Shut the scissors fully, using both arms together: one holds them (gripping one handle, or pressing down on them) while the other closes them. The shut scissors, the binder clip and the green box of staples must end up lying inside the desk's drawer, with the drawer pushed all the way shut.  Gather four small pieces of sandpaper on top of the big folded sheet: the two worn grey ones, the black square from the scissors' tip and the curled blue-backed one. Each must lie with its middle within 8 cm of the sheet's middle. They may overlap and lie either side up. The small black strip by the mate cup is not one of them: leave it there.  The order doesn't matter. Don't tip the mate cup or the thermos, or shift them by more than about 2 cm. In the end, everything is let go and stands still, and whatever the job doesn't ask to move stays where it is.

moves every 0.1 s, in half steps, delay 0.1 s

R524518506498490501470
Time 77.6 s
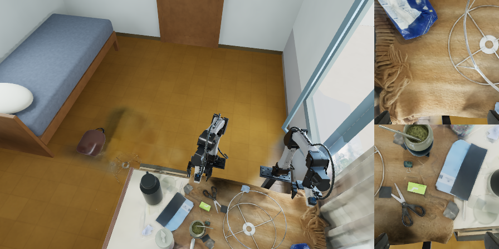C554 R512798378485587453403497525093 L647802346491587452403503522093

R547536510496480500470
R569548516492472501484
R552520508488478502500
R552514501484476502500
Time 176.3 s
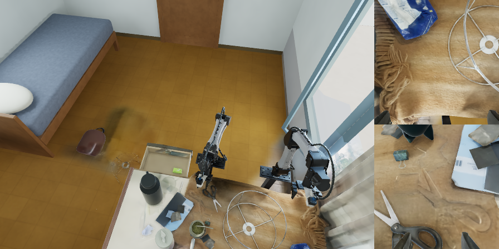C554 R522849380484569429406512532049 L647802346491587452403503522093

R521426417474478521500
R522424418473478519500
R512436437476484516500
R521428427475476518500
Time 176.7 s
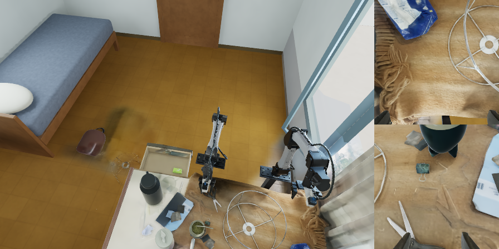C554 R526844370490564424402508520049 L647802346491587452403503522093

R535418413474468521500
R531426426477472518500
R519440450479482512500
R506460476484492508500
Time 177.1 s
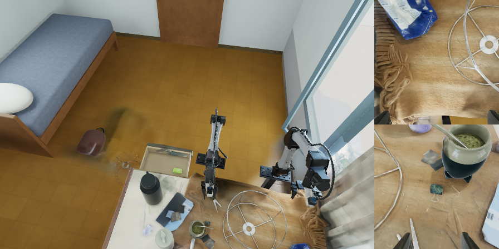C554 R530838362494559419400502509049 L647802346491587452403503522093

R505472485487494505500
R505474485489496504500
R506474487488496502500
R506478489490496502500
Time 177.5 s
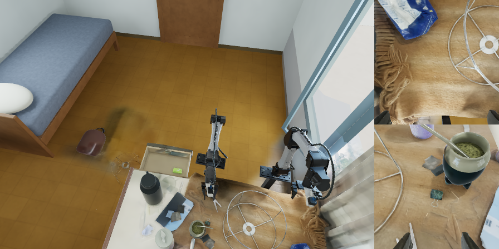C554 R530837361495557418400500507049 L647802346491587452403503522093

R503482492492498501500
R502486495
R501490497
R500492500
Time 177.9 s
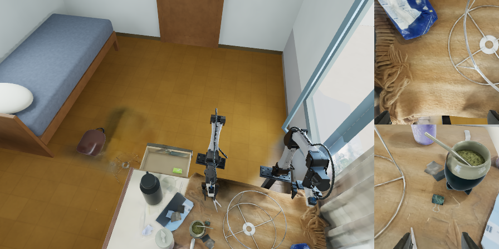C554 R530835360495555416400500506049 L647802346491587452403503522093

R500496500
hold
hold
hold
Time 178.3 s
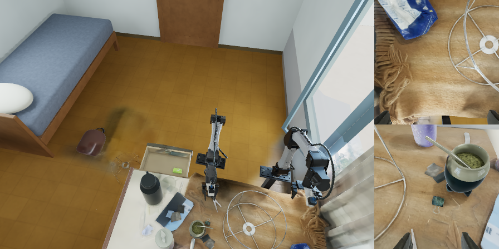C554 R530834360495554416400500506049 L647802346491587452403503522093

R501526485504508499500
R500552468506516500500
R499570460508522499500
R488584458510530498500
R482584460508534499500
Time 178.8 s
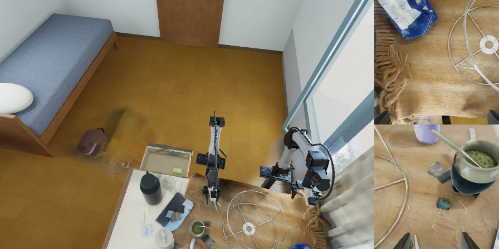C554 R533841353493557418400500509049 L647802346491587452403503522093

R480566471506530500500
R480562476504526500500
R478552476501524502500
R482550481503520501500
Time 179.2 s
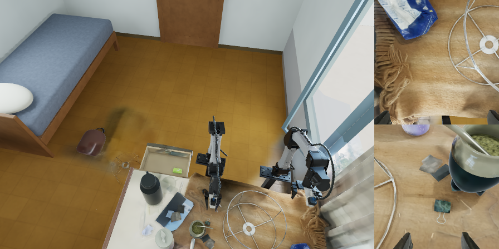C554 R533850348485559420402500518049 L647802346491587452403503522093

R483548485503516501500
R484536487501514502500
R484536487501512502500
R487534490503510501500
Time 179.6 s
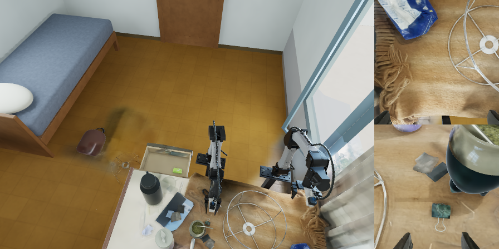C554 R532855345482559421402500522049 L647802346491587452403503522093

R488530492503510501500
R488526492503508501500
R488524492503508501500
R488526492503508501500
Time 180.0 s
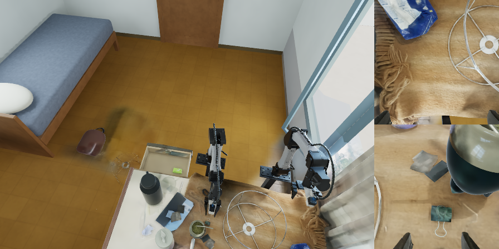C554 R532858343482559422403500523049 L647802346491587452403503522093

R489526494503508501500
R489524498503508501500
R490520502503508501500
R489516504503506501500
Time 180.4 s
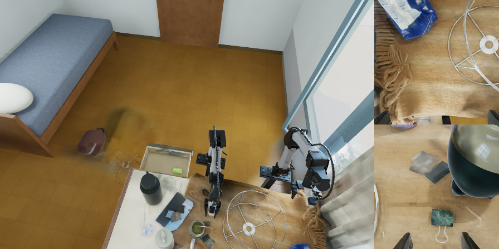C554 R532859341481559421403500523049 L647802346491587452403503522093

R489518504504506500500
R490520506505506502500
R490520506507506502500
R490518506504506500500
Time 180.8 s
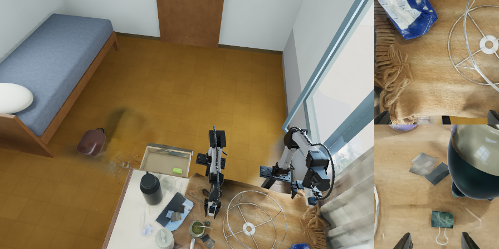C554 R531860341481559422403500524049 L647802346491587452403503522093

R491512505504506500500
R493508505
R495506504
R497504503
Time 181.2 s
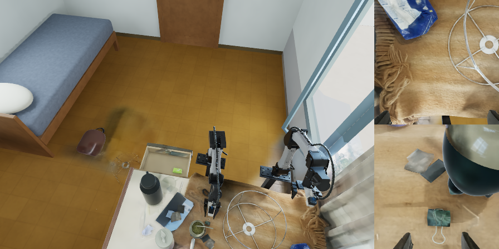C554 R531861341479560423403499526049 L647802346491587452403503522093

R499504503
R500504504
R501504504
R501504502
hold
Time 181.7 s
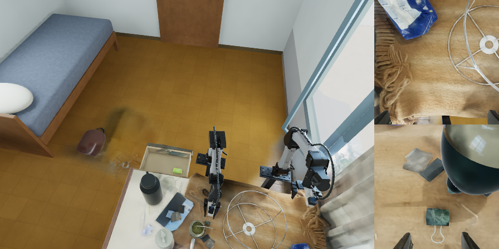C554 R530861342478560423404499526049 L647802346491587452403503522093

hold
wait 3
R494508479498504501500
R489516461496506501500
R485516450494510500500
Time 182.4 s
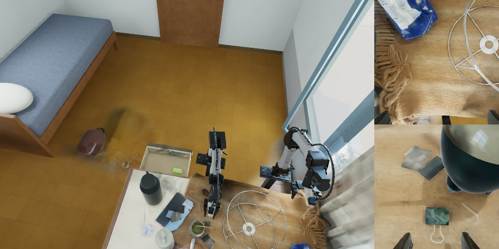C554 R530864340478562425404498527049 L647802346491587452403503522093

R486502458490508502500
R491496471489506500500
R493500481489504500500
R496508489492502501500
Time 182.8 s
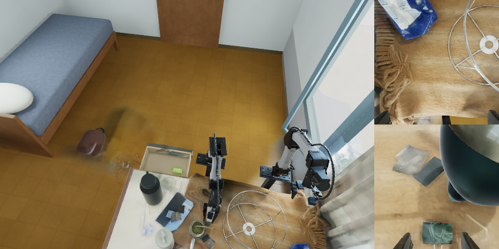C554 R529867336475561425405498530049 L647802346491587452403503522093

R496510491492502501500
R497508493492502501500
R497510497494502500500
R497514499
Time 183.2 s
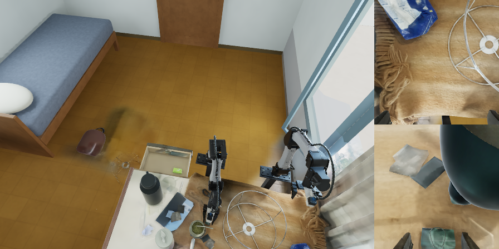C554 R529869335475560424405499531049 L647802346491587452403503522093

R497516503
R498512505
R498508507
R498508507
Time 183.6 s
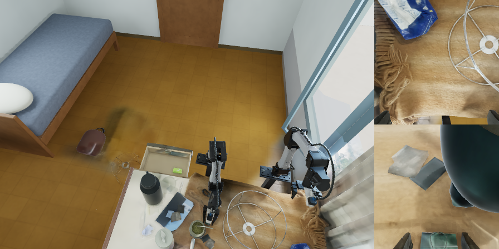C554 R529870334475559423405499531049 L647802346491587452403503522093

R498508507
R498508507
R499508509
R498508507
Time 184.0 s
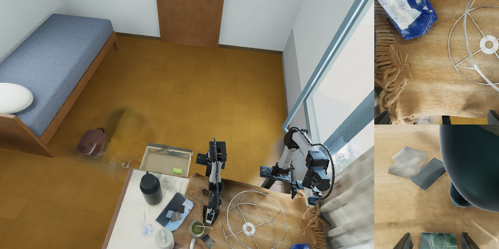C554 R529870334474558423405500531049 L647802346491587452403503522093

R498508507
R498508505
R500508504
R500508506
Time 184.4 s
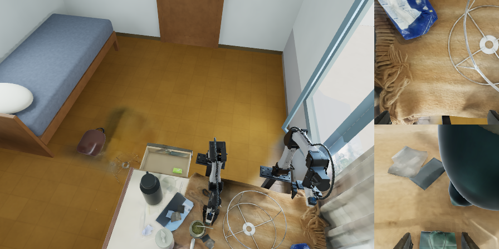C554 R529870334474557422405500531049 L647802346491587452403503522093

R502508506
R500506504
R500506504
R500506504
R501506504
R500506504
R500506504
R500504504503500501495
R501504504503498501495
R500504504503500501492
R500504504503500501492
R500504504503500501492
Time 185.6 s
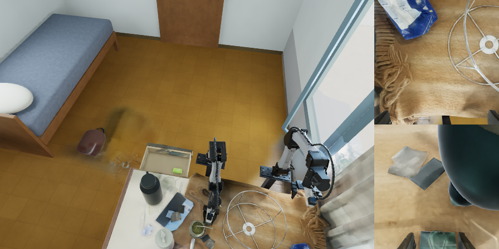C554 R529870334474557422405500531040 L647802346491587452403503522093

R500502504502500499492
R500504504502500499492
R500504504502500499492
R501502504502498499492
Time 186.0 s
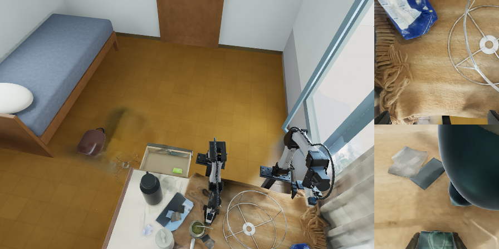C554 R529870334474557422405500531029 L647802346491587452403503522093

R501502504502500499492
R501504504502498499492
R501502504502498499495
R501502504502500499506
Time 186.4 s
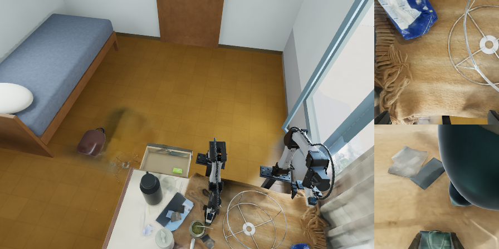C554 R529870334474557422405500531027 L647802346491587452403503522093

hold
R504476509
R505452517
R514432548
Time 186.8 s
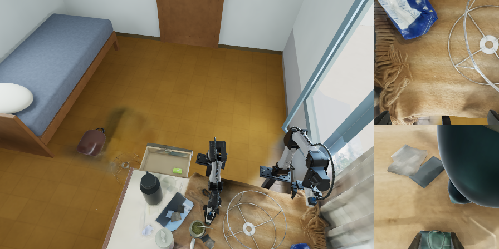C554 R529870337474561425405498531028 L647802346491587452403503522093

R525414565494500500500
R512412564487510499500
R492418552483520496500
R471434548484532493500
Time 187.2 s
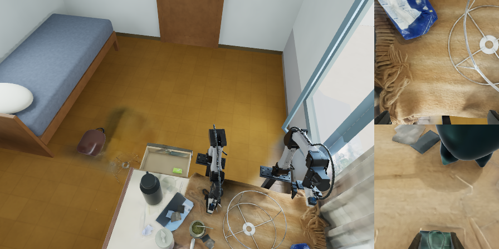C554 R531864353473566430405496532028 L647802346491587452403503522093

R474448527484526493500
R468448528483530494500
R462446530483532494500
R454444542483536494500
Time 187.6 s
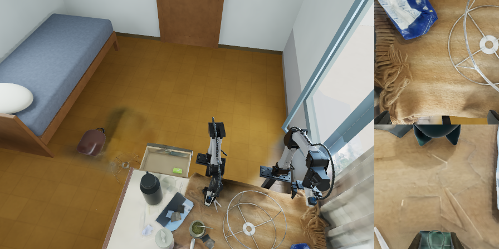C554 R528864363467570437410496542028 L647802346491587452403503522093

R461444522479530495500
R459450522481530495500
R456454530483532496500
R447452540483536496500
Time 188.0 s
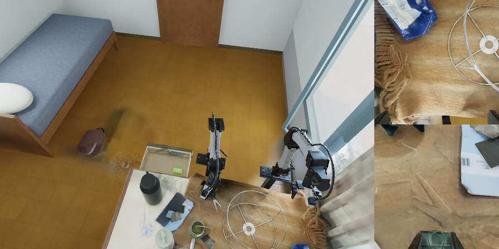C554 R522862373461573444416497555028 L647802346491587452403503522093

R459450520480528497500
R457456523482528498500
R451460530482530498500
R442460540482536498500
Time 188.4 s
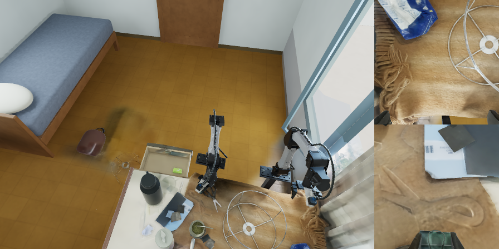C554 R516861382455575452425497566028 L647802346491587452403503522093

R453456518480528499500
R455458517483526500500
R451460523483526500500
R443456535481530501500
